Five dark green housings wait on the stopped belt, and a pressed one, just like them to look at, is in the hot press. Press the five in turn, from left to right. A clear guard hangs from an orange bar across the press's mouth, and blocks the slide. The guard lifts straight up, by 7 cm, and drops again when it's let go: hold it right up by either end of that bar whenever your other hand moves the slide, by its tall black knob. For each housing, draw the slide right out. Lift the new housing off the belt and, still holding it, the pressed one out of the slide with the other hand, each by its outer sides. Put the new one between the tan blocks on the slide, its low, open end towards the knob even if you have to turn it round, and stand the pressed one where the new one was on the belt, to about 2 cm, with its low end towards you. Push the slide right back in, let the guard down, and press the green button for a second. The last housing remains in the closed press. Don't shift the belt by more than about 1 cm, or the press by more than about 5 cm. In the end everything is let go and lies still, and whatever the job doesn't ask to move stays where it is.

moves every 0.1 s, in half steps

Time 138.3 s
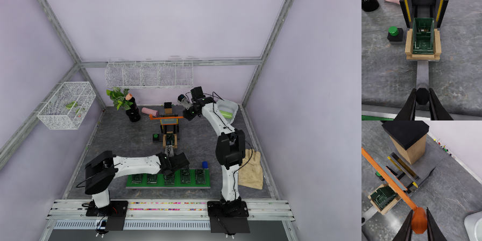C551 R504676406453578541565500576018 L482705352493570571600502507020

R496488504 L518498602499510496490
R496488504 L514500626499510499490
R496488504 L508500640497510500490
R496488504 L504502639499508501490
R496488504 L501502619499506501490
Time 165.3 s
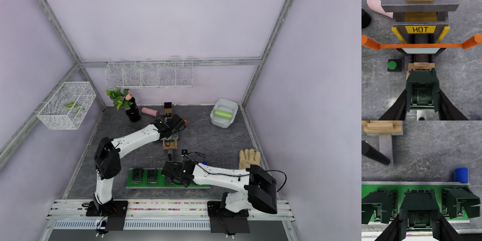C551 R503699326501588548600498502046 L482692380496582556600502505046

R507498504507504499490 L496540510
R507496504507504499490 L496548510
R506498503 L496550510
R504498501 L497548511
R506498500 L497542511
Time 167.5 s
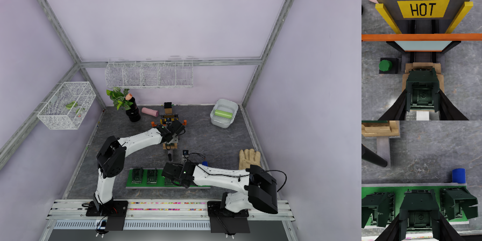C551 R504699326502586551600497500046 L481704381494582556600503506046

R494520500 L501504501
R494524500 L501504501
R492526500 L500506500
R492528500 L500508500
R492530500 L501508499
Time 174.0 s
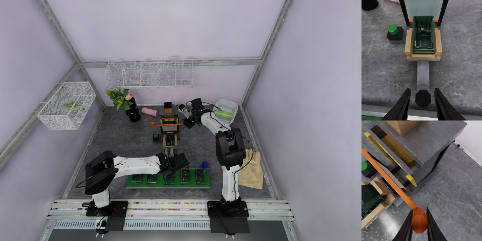C551 R504694406452577542565499576018 L482706350493570571600503507041

R503488494493500499490
R504476487490500499490 L503498500
R506444486490500499490
R506414486492502500490
R501392493497502503490
R499384499503500506490
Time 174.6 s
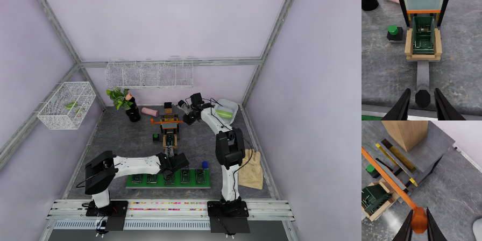C551 R504685406453579540565500576018 L482706351493570571600503507041

R497408503506500506490
R497428506507500507490
R496448507507500507490
R496456507507500507490
R494460506507500507490
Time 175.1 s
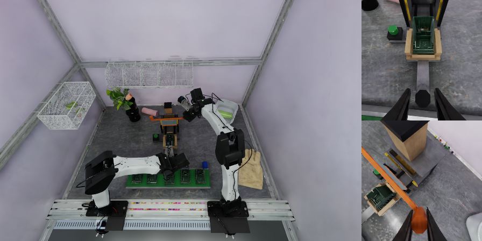C551 R504679406453579540565500576018 L482706351493570571600503507041

R496462507507500507490
R496462507507500507490
R494466506507500507490
R494470506507500507490
R494476506506500506490
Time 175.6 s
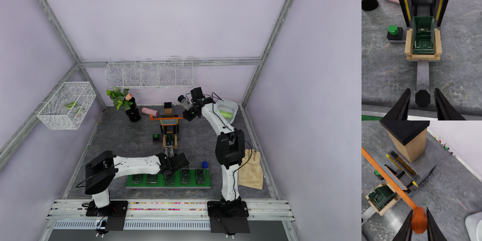C551 R504678406453579540565500576018 L482706351493570571600503507041

R494476506506500506490
R494478506506500506490
R494482506506500506490
R494482506506500506490
R494482506506500506490
R496478501506500506490
R496476499504500504490
R496470501506500506490
R496466501506500506490
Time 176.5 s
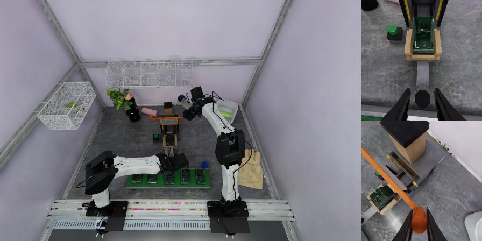C551 R504676406453579540565500576018 L483706351493570571600502507041

R496468501506500506490
R496472501506500506490
R496472501506500506490
R496472501506500506490
R496472501506500506490
R496472501506500506490
R496472501506500506490
R496474501506500506490
R496474501506500506490 L500500500500500500460
R496474501506500506490 L500500500500500500460
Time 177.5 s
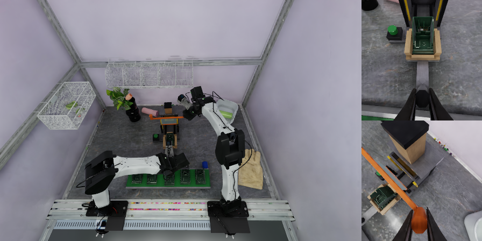C551 R504676406453579540565500576018 L483706351493570571600502507020

R496474501504500504490 L500500500500500500481
R496474501504500504490 L500500500500500500481
R496474501504500504490 L499500501500500500481
R496474501504498504490 L506500503501502499490
R496476501504500504490 L511498506501504499490
R496476501504500504490 L514498534500506497490
R496476501504498504490 L518498562500508497490
R496476501504500504490 L515498605500508497490
R496478501506500503490 L513500633500508497490
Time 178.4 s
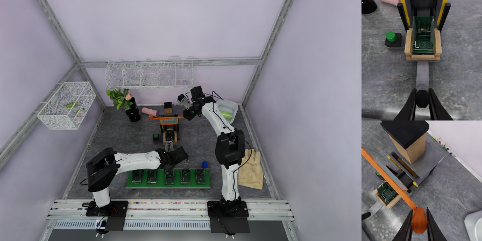C551 R504676406453579540565500576018 L482706360493570571600502508020

R496478501507500504490 L508500643499508499490
R496478501507500504490 L504502644500508500490
R496478501507498504490 L501502622500506500490
R496478501507500504490 L498502602501504501490
R496480501506500503490 L499504572
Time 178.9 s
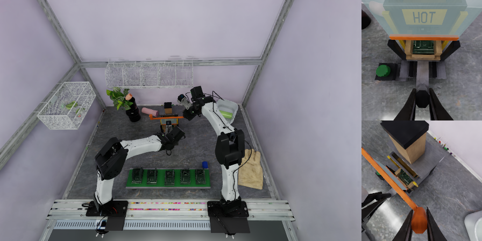C551 R504676406453579540565500576018 L481706385493571570600502508020

R496480501506500503490 L501504554
R497480503506500503490 L499504535
R499480501506500503490 L499504527
R499480501506500503490 L499504521
R497480503506500503490 L499504521
R496480504507498504490 L499504521
R496478507509500506490 L499504521
R493494516514498506490 L500504517501502501531
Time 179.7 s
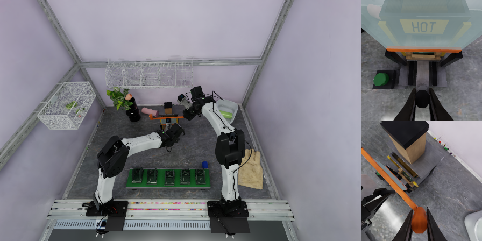C551 R504676406453579540565500576018 L481706388493571570600502508022

R492508523518498507490 L500504514501502501531
R492544520517498508490 L493500504500500503525
R492580520514498506490 L487492490497500506500
R494614511507496501490 L487464470497500506500
R497646503496494496490 L490436453497500506500
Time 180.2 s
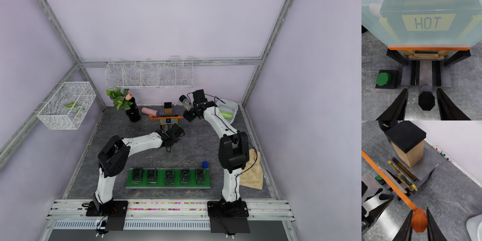C551 R504676406449572547567499574018 L479707387489572569599506509049

R503652503490496490490 L511402457504506493500
R504658499484496485490 L536376469514512480500
R504658499481496482490 L523394500524522473500
R504658499480496480490 L499428521528532474500
R504658499480496480525 L451476533527542484460
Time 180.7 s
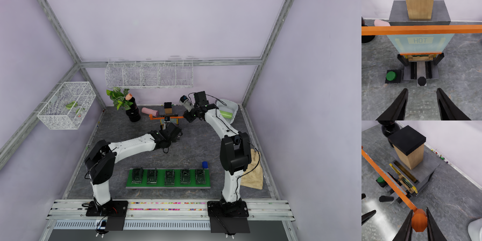C551 R504675406446568550567499575020 L479694383501566575600499500040

R506658497479498479525 L423500545527546490460
R508662497479498476520 L410508549527542493470
R531706477460502461500 L417504547528536494490
R541734470450504457500 L457502539527528493500
R546734470449506455500 L489506528524522493500
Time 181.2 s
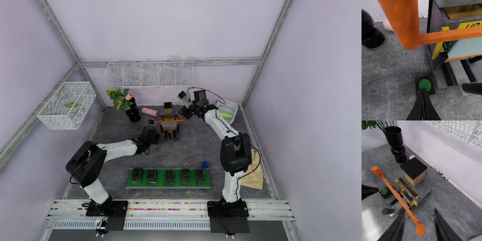C551 R499670409438557554564495577042 L455706389507562578599502489000

R544720473452506458500 L516514518518520490500
R541682476457508464500 L523534511513516493500
R534630480469508472500 L518548501504514496500
R525584486479506479500 L513548496500510497500
R517548491487504487500 L513526496501510496500
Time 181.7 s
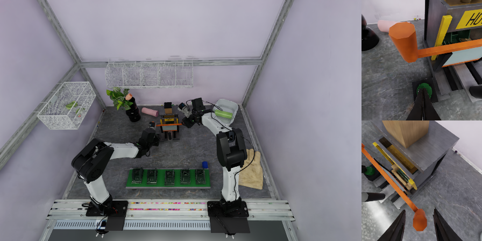C551 R503692406450574544565499576042 L456711391512557581599501485000

R508526494491504494500 L508526491497510497500
R503512497 L506530486494510500500
R500504500 L504528484493510501500
L504530484492510503500
L504530484492510503500
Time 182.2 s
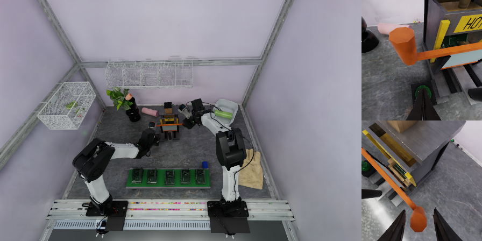C551 R504694405452576543565498576042 L457711392513555583599500485000

L503530483492508503500
L501526484492508503500
L501522487492506503500
L500520489492504503500
L500518489492502503500
